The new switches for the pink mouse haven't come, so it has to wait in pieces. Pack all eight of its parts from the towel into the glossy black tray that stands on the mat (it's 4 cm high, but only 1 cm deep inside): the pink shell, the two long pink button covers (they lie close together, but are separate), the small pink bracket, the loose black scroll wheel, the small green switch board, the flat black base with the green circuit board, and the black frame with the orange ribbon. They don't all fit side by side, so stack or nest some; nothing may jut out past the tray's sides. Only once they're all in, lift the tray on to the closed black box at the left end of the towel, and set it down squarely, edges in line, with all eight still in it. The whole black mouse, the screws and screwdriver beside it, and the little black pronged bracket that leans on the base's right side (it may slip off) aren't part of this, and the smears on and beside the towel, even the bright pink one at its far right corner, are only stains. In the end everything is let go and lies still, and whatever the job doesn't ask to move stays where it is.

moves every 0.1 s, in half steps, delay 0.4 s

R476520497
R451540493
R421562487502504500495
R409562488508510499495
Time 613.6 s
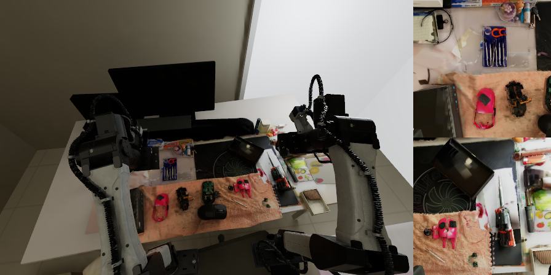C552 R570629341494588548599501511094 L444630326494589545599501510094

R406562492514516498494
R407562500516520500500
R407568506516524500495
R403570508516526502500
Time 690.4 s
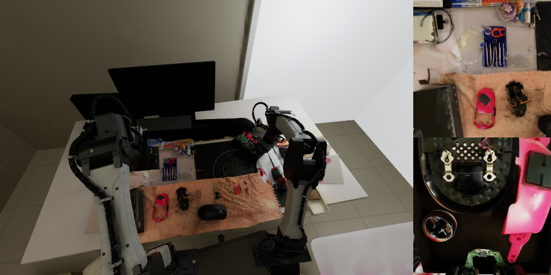C552 R567692379493600506573501568040 L444630326494589545599501510094

R497514506
R498512504502498500514
R496510502500498500505
R498508500
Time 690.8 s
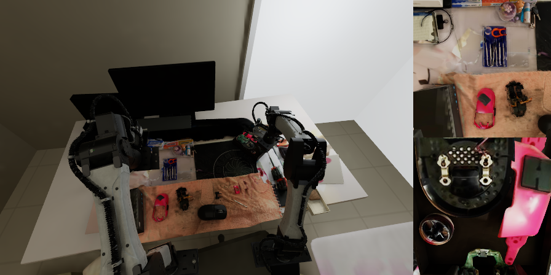C552 R567692379493600506573501568040 L444630326494589545599501510094

R500504500
R500504498
R498504498
R498504498
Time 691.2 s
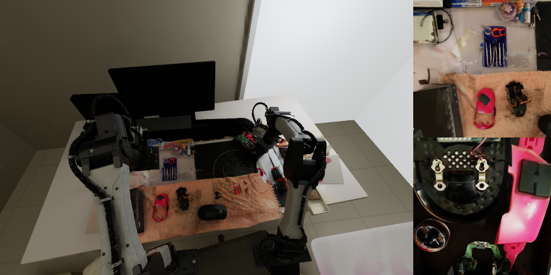C552 R567693380493599508573499568046 L444630326494589545599501510094

R500480500
R500456500
R498420496
R495390493
R478398463500506502500
R461416433500514504500
R440444403501522506500
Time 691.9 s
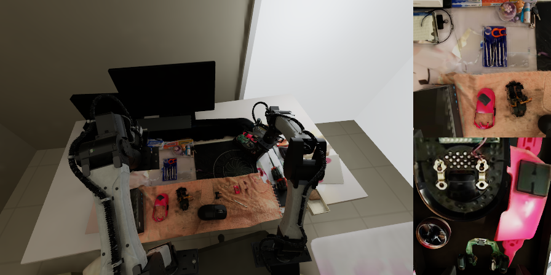C552 R568689381493599509573499568046 L444630326494589545599501510094

R431448396507530507500
R426462403517538506500
R426474420525544507500
R424496423529550507495
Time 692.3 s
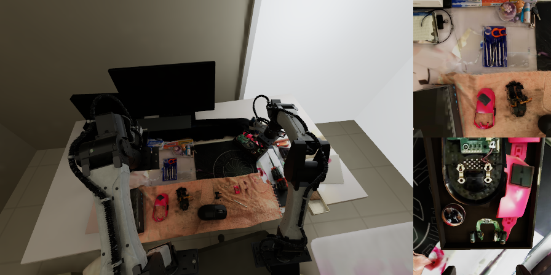C552 R564681375493600507575501567046 L444630326494589545599501510094

R424508425531554507495
R421516427533556508494
R421518431535560510500
R424522437537562510494
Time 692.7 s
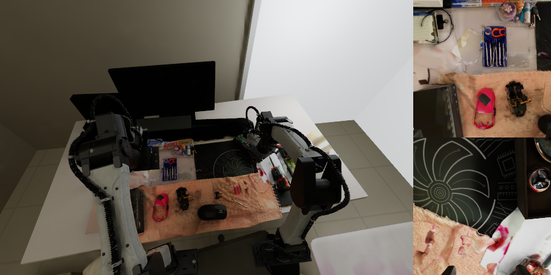C552 R551681354492599508583502556044 L444630326494589545599501510094

R428526442537564512500
R451528473535558512500
R470528501531554511500
R487508529529544511500
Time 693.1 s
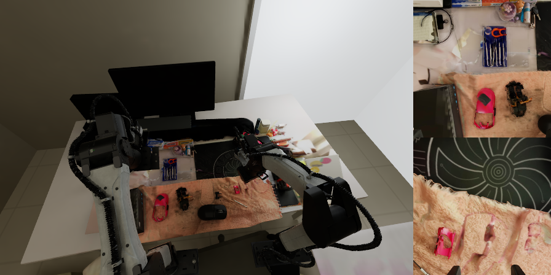C552 R537689335494598516591499541037 L444630326494589545599501510094

R492490535525532511500
R493482531521520508500
R495484524515512506500
R500484518514510503500
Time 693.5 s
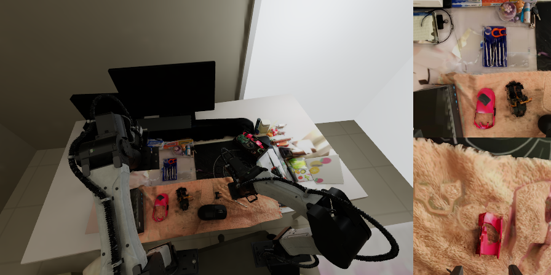C552 R532697327497597524597497522035 L444630326494589545599501510094

R500484516512508501500
R500486514510506501500
R499486510508504501500
R499488506506502503500
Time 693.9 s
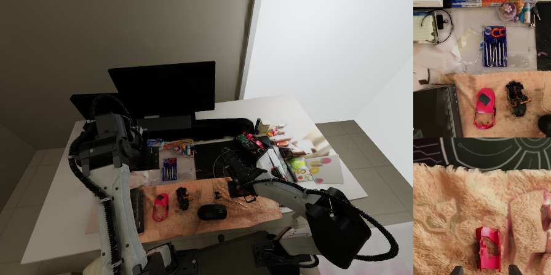C552 R531697329496596529599499516035 L444630326494589545599501510094

R498492504
hold
hold
hold
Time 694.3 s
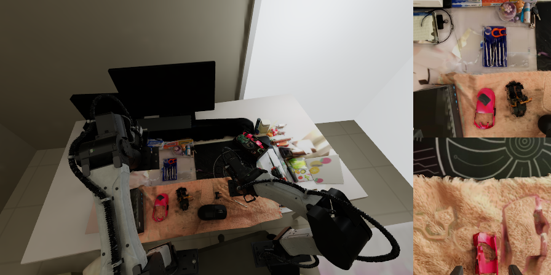C552 R531696330497594533599498513035 L444630326494589545599501510094

hold
R505506490500494500500
R508510483500490500500
R508508485500492498500
R501502492500492500500
R496508500500492500500
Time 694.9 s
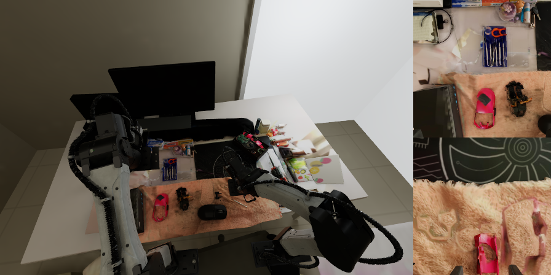C552 R531695331496594534599499513035 L444630326494589545599501510094

R496518500500492500500
R496526498500494500500
R498530498498494500500
R496528498498494498500
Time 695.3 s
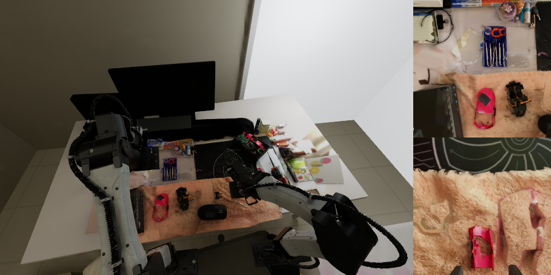C552 R532696329496594534599499514035 L444630326494589545599501510094

R496526500496494498500
R498520498496494498500
R498516498496494498500
R500514496496494498500
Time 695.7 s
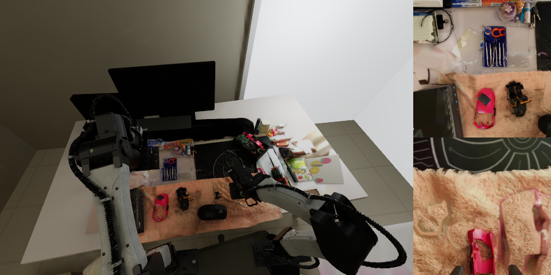C552 R532699329495594535599500514035 L444630326494589545599501510094

R501514494496494498500
R501514494494494495500
R501512494494494497500
R500508496
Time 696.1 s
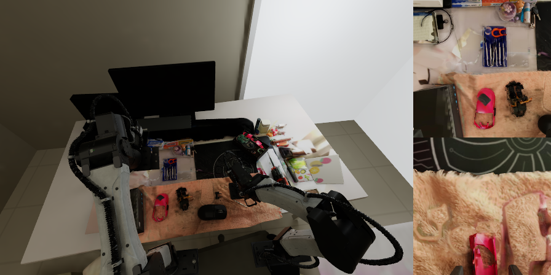C552 R532700329495593535599500514035 L444630326494589545599501510094

hold
hold
R496500498
hold
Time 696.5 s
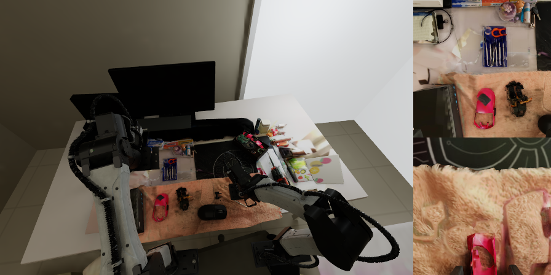C552 R532701329496594534599498517035 L444630326494589545599501510094

R498500498500500502476
R498500500500502500476
R500500500500502500488
R500500500500502500492
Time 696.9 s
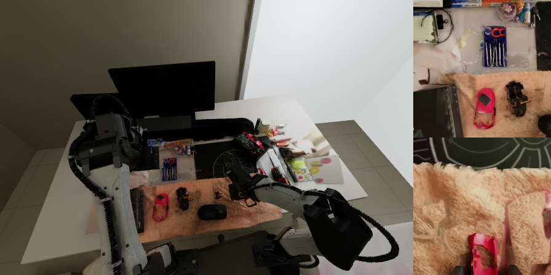C552 R532701329496594534598498518035 L444630326494589545599501510094

R502500500500502500492
R500500500500502500492
R500480500
R500460500
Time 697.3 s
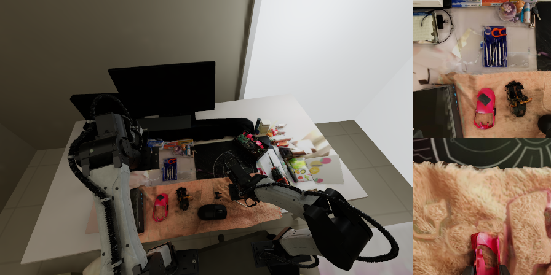C552 R532701329496594533598498518019 L444630326494589545599501510094

R505432509500510500490
R506404519502518502490
R521380545504540502490
R546374561502560500490
R575410587498574498490
R594452601495580493490
R605494606489580489490
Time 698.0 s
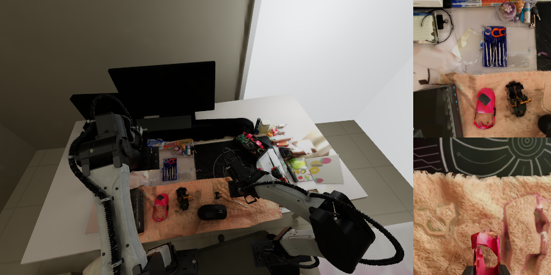C552 R531691332496594534599500513019 L444630326494589545599501510094

R601504609491580489490
R592494613497576492490
R588486616501576492490
R585494606501572492490
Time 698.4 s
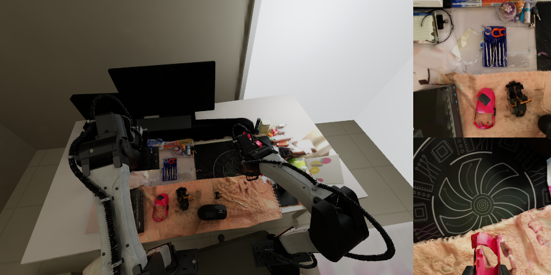C552 R541681350506594533597502475019 L444630326494589545599501510094

R582508593497570492490
R570526564495562491490
R556536542493554491490
R539524512495536491490
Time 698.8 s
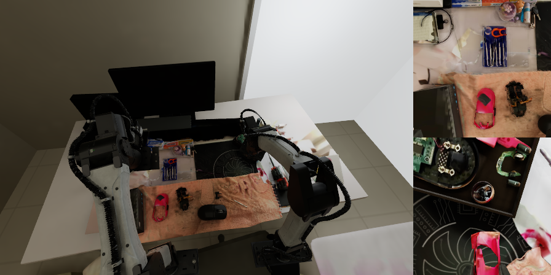C552 R553682371517594528581503442019 L444630326494589545599501510094

R528506499495522491490
R523492494497514492490
R523488494497510490490
R523488496497508490490
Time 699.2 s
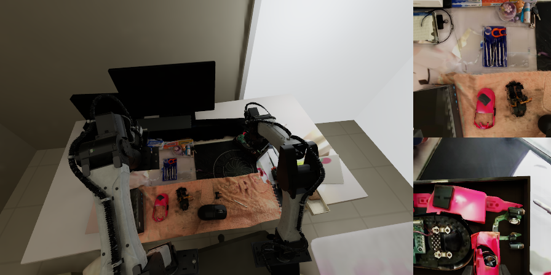C552 R560689381523595521564502423019 L444630326494589545599501510094

R523488494497508490490
R519492496497506492490
R515498496497504494490
R507504495
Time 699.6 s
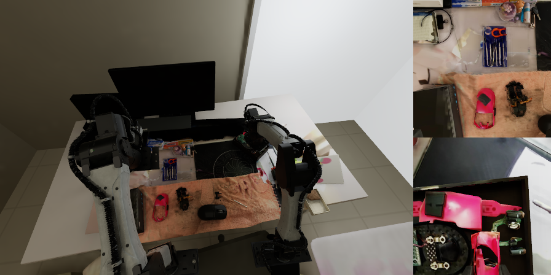C552 R560689381524595520561501421019 L444630326494589545599501510094

R502504496
hold
hold
hold
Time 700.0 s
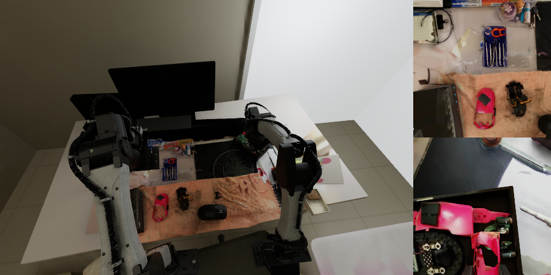C552 R563687381528594519559498419019 L444630326494589545599501510094

R496514502
R496528502502498502490
R496534502
R496538500
R496530504
R495520506
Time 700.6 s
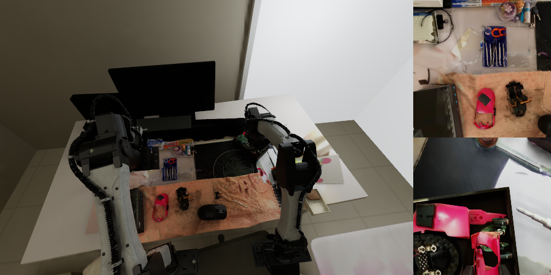C552 R563688380529594518559498419019 L444630326494589545599501510094

R495516506
R496514504
R496514502
R496514500
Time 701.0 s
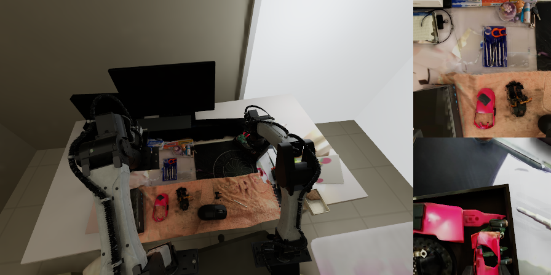C552 R563691380529594518559497419019 L444630326494589545599501510094

R496512500500498502514
R496506502500498502507
R496502504
R496502502
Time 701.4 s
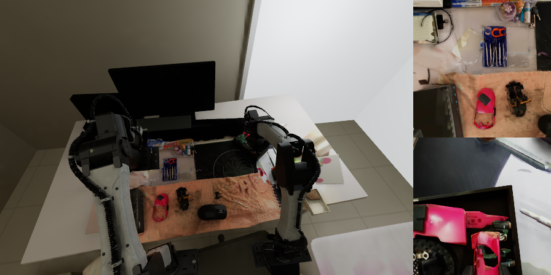C552 R563692380529594518559498419019 L444630326494589545599501510094

hold
hold
hold
R496476500
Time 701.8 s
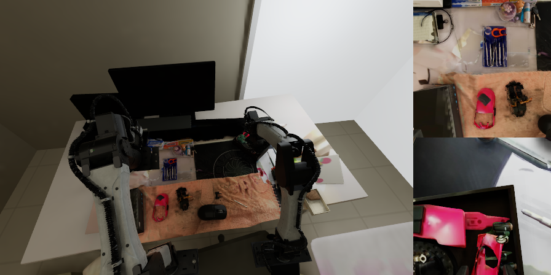C552 R563692380529594519559498419026 L444630326494589545599501510094

R498452500
R494414499
R492380497
R460390463502488500500
R429410430500478498500
R397438396500466496500
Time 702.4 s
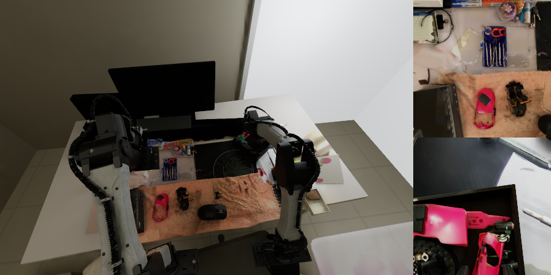C552 R563690381528594519559499419026 L444630326494589545599501510094

R379448388504460496500
R381458391508460497500 L477500489500490500489
R388462403514462498500 L456500479500480500489
R391472414516464498504 L425500464500466500475
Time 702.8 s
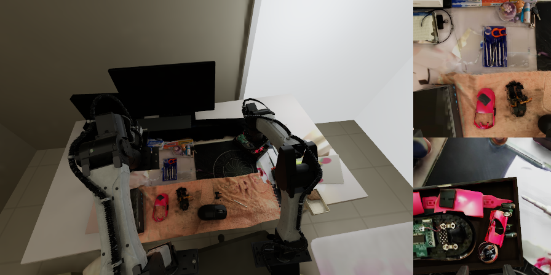C552 R553679376526594522566499425026 L444630326494589545599501510094

R392478420520466498500 L409500452500458500481
R392484424522466498509 L404500441500454500472
R394490424522468500507 L406500436500454500481
R391490426524468503510 L413500430500454500472
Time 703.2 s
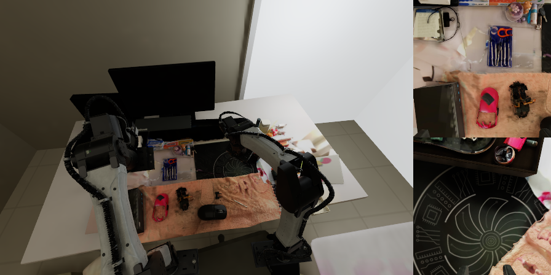C552 R532679357521594526584496446027 L438630324490589545598501520075

R391492428524468505507 L417500427500454500481
R391492430524468505510 L429500432500460500478
R389496430522470504506 L442500441500466500488
R389504430520470502509 L468500464500480500494
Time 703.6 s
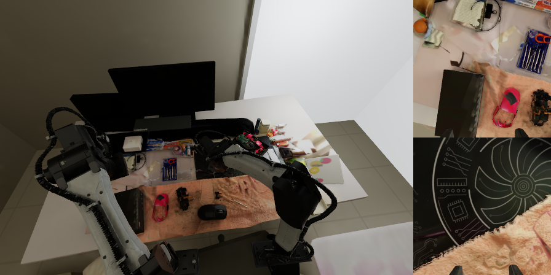C552 R512683342516593533594495467038 L421630314478589540589501546038

R387516429518468500507 L486500484500492500500
R383516433518468502510 L496500496
R376508438519468506506
R403512463517474510500
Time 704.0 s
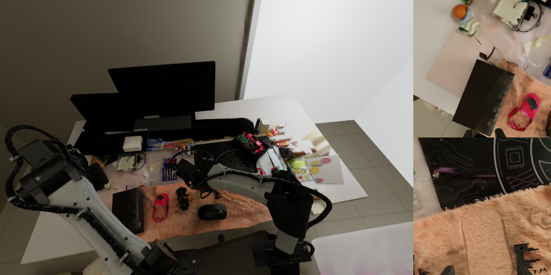C552 R493685327506591541599498490050 L410630304470589535577501563017

R433520485515480510500
R465510504513490507500
R484500514512496503500
R495494512512498501500
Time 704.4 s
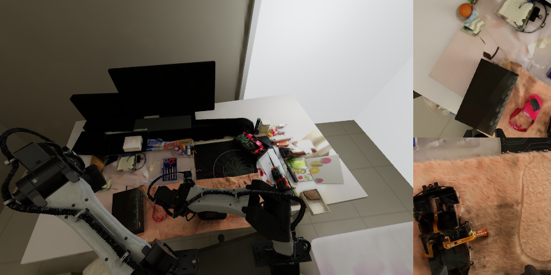C552 R476692313499590544599496510059 L410630304470589534577501564017

R499492510510498499500
R503492510510498499500
R505494511508500497500
R505494509508500497500
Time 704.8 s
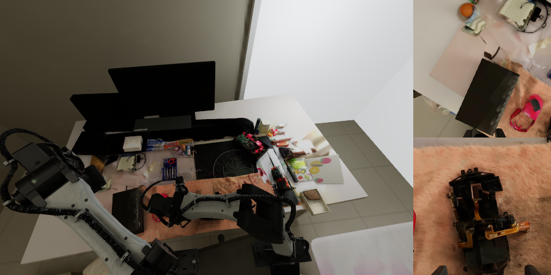C552 R472695313494589545599499514059 L410630304470589534577501564017

R501494506
R502494502
R500496500
hold
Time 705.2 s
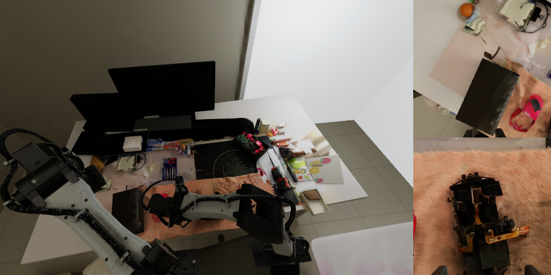C552 R472694314495588548599498514059 L410630304470589534577501564017

hold
hold
hold
hold
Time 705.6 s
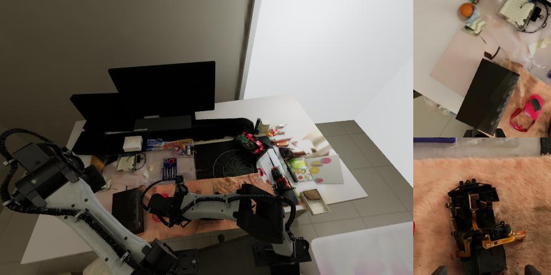C552 R472694314495587550599498514059 L410630304470589534577501564017

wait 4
R498510500
R498524500498500504500
R498534500
R502544500
R502544500
R500540500
R500530500
R500522500
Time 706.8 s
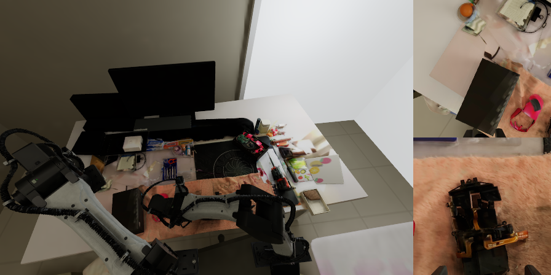C552 R472696314494586550599499514059 L410630304470589534577501564017

R504518498
R506518499
R506518499
R506518499
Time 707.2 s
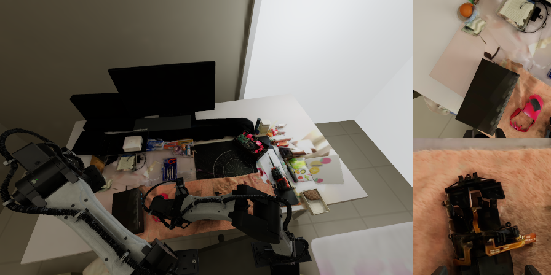C552 R471699314494586550599499514059 L410630304470589534577501564017

R504516498496500498473
R502512498496500498473
R500508498496500500485
R500506496496500500491
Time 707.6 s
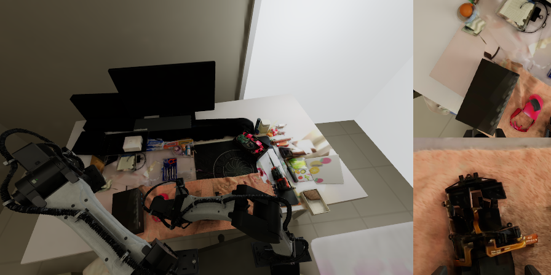C552 R472699314494586550599499514059 L410630304470589534577501564017

R500504496496500500491
R500504496496500500491
R500486496
R500466496
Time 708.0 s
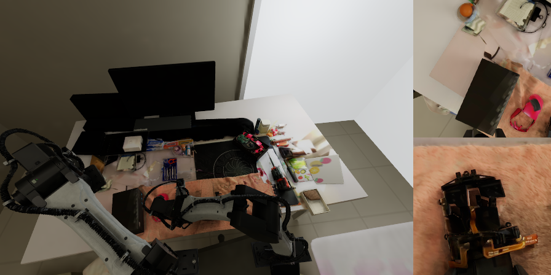C552 R472700314494587550599498514042 L410630304470589534577501564017

R508440505
R515416514498498502490
R538386536500492502490
R558356559504490504490
R580358583507486507490
R601384591508484505490
R617432593504480498490
R615464591504476496490
